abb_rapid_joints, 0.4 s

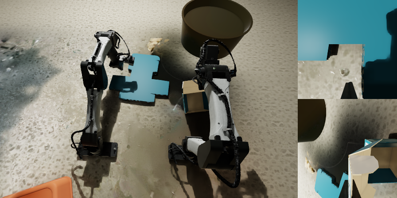R joints -1 68 72 -60 15 79, 292 -278 253, 54 -26 -80, -84 -17 -51, 3. L joints -3 149 144 -85 14 93, 495 165 62, -1 -24 -97, -99 10 -2, 0. Camera -166 -41 842, 50 2 -87, 4 -100 0
T_ROB_R: MoveAbsJ [-1.0,67.7,72.0,-60.1,14.6,78.8], vmax, fine, tool0;
T_ROB_R: g_MoveTo 3.2;
T_ROB_L: MoveAbsJ [-2.8,149.3,144.3,-84.8,13.8,93.2], vmax, fine, tool0;
T_ROB_L: g_MoveTo 0.0;

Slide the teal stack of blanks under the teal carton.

T_ROB_R: MoveAbsJ [-3.0,65.1,74.4,-62.1,0.1,58.6], vmax, fine, tool0;
T_ROB_R: g_MoveTo 0.0;
T_ROB_L: MoveAbsJ [-2.7,154.5,146.9,-85.4,13.1,93.2], vmax, fine, tool0;
